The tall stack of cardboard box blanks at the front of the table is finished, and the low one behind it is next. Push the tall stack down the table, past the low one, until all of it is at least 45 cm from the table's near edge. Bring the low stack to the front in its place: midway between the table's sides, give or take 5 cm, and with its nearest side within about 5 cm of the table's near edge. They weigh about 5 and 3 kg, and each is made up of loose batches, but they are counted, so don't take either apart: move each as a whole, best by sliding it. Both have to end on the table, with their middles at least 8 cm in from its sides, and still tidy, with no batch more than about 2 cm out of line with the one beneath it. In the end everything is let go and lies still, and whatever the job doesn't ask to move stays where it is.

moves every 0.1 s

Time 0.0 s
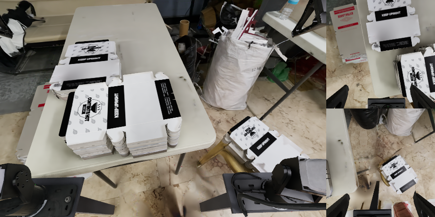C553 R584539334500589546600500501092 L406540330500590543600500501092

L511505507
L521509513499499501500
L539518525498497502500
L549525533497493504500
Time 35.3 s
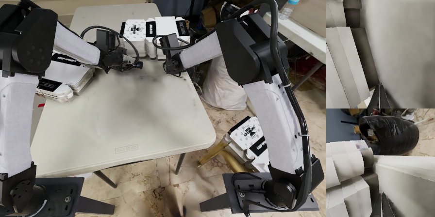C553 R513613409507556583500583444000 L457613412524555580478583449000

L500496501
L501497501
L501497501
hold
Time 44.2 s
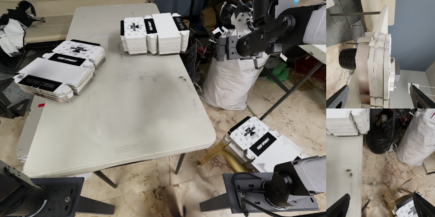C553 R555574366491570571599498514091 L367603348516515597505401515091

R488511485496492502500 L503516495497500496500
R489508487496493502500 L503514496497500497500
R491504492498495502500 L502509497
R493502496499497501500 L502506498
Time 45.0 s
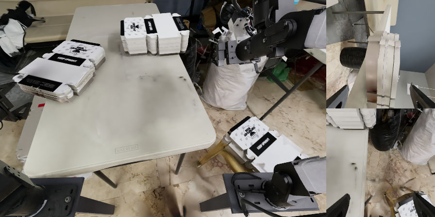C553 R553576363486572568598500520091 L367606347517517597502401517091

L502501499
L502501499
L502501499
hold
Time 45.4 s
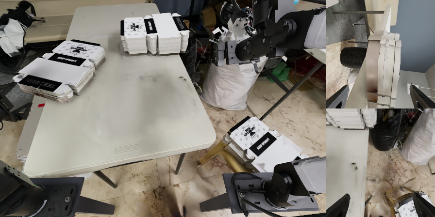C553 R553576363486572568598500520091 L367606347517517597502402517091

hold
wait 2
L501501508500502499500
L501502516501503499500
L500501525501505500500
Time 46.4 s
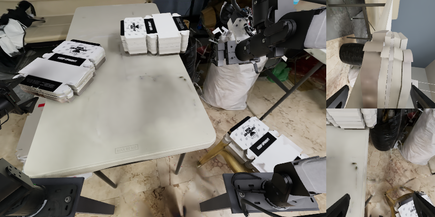C553 R553576363486572568598500520091 L368608357525518595502402518091

L499496514
L498495510502501501493
L498494509502501502493
L498495508502501501487
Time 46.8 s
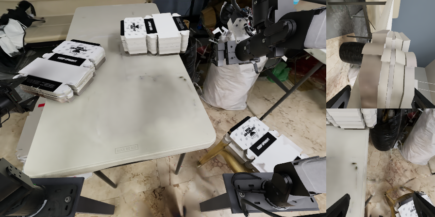C553 R553576363486572568598500520091 L369609358526518595502402518083

L498495508502501501487
L498495508502501501487
L499496506502501501487
L499497503501500500487
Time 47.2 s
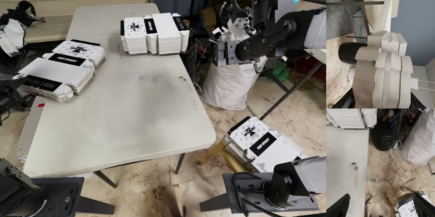C553 R553576363486572568598500520091 L368607359527517595503401516062

L499499502500500500487
L500501501500499499487
L500500501500499500493
L500501500499499499493
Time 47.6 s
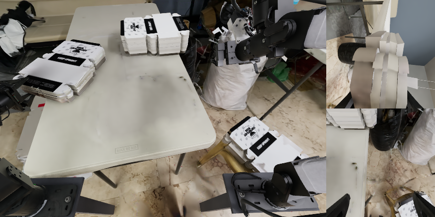C553 R553576363486572568598500520091 L368607360527516595504401516059

L505506495498501497493
L510512490496503494490
L514514484496505492490
L518515478495506489490
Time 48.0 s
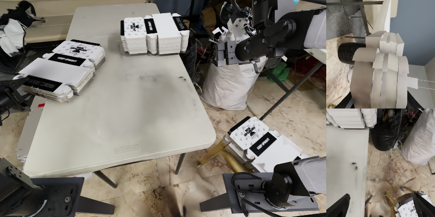C553 R553576363486572568598500520091 L368607360527516595504401516059

L521514472495506489490
L526514467495506488490
L528512460496506488490
L529511456495506487490
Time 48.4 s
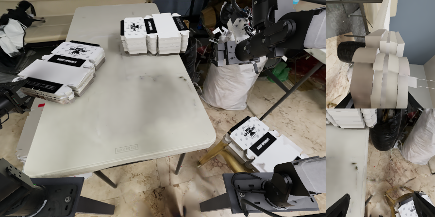C553 R553576363486572568598500520091 L370607356528515595503401515059

L529511454495505487490
L529509453496504488490
L529508453495502488490
L529508453495502487490
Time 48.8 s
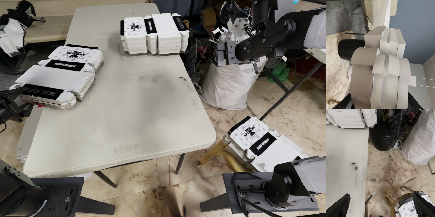C553 R553576363486572568598500520091 L373607346528515595502401515058

L529507455496501487490
L528506456496500487490
L528506456496498487490
L528505457496498488490
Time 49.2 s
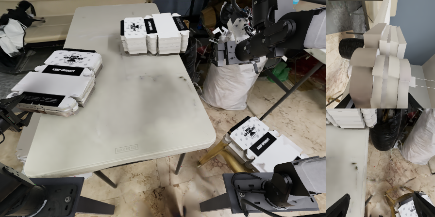C553 R553576363486572568598500520091 L377607336525515596501401515058

L526504461496497487490
L524504465496497488490
L521504474496498487490
L518504481496499488490
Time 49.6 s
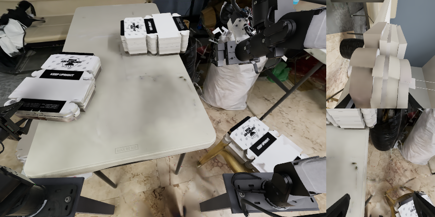C553 R553576363486572568598500520091 L380607330523515596500401516058

L512503488497499491490
L507501492497498493490
L504500494498497495490
L501499496498496497490
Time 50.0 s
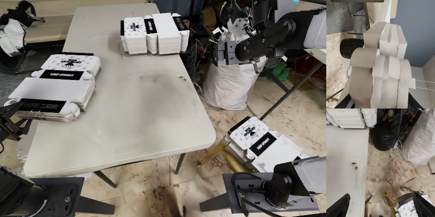C553 R553576363486572568598500520091 L380607330522515596500401516058

L501500495498496496490
L501501495498496496490
L502501494498497495490
L503501495498497495490
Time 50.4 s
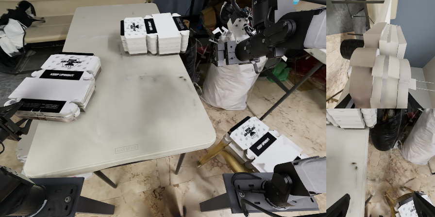C553 R553576363486572568598500520091 L380607330522516596501401516058

L503501495498497495490
L503501494498497495490
L503501495498498495490
L501501496498498495490
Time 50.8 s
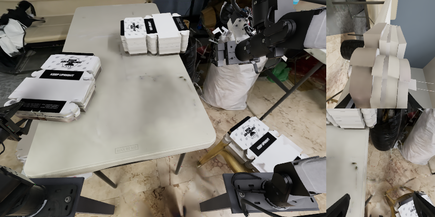C553 R553576363486572568598500520091 L380607329521516597501401516058

L501500496498498495490
L501500496498498496490
L500500497499498496490
L499500499499499497490
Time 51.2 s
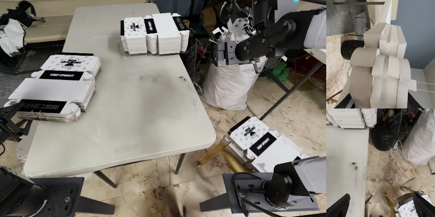C553 R553576363486572568598500520091 L380607329520516597501401516058

L499501499499499496490
L499499500499499497490
L499500500499499497535
L499500500500499497535
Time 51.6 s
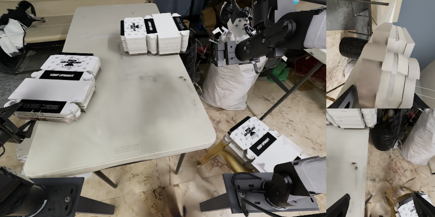C553 R553576363486572568598500520091 L381608327519518597488403520081

L499498503502502505520
L498498505503503511500
L499499504503504512500
L497498504504503513500
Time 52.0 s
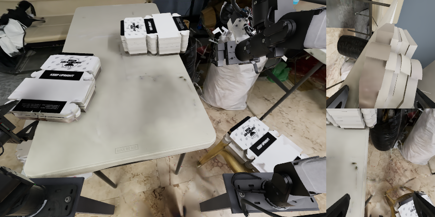C553 R553576363486572568598500520091 L380608327519517597486403520091

L495498500504502515500
L495499495504500516500
L492500485502495513500
L489500477501490509500
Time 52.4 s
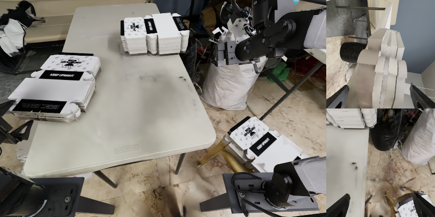C553 R553576363486572568598500520091 L377607325513516598497401517091

L489501470500487505500
L488500469500485504500
L490499479499491504500
L493500490499497503500
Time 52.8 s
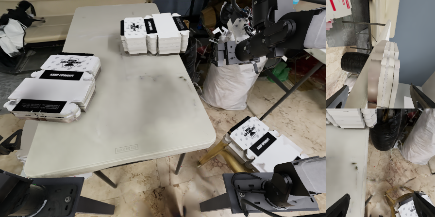C553 R553576363486572568598500520091 L372607317498518598493402518091

L487494499499503508500
L477488503499505512500
L470482508499508518500
L468480512499510521500
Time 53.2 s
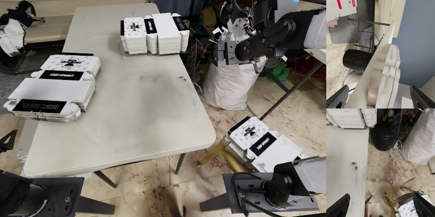C553 R553576363486572568598500520091 L366607318502523597489403523091

L468482519498512523500
L469483524497514523500
L470486535494518523493
L470488542493520524493
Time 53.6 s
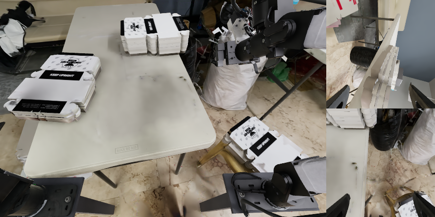C553 R553576363486572568598500520091 L356603326514531594499405531087

L473494553491523526487
L479504558489525523487
L488511563487528521487
L493514565487530520487
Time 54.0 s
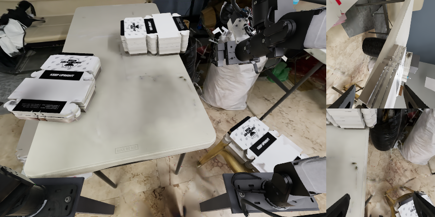C553 R553576363486572568598500520091 L351602345535547581518412543068

L503516564488531519487
L510518563489531518487
L520520557490530516487
L526522553490529514487
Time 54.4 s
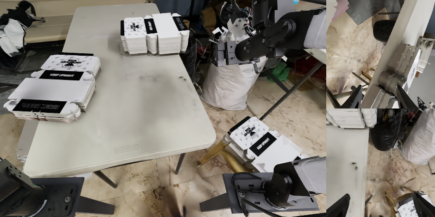C553 R553576363486572568598500520091 L357606367553562557540422547048

L528521542492526511487
L527520534495522510487
L520517521497517508487
L513513513499512506487
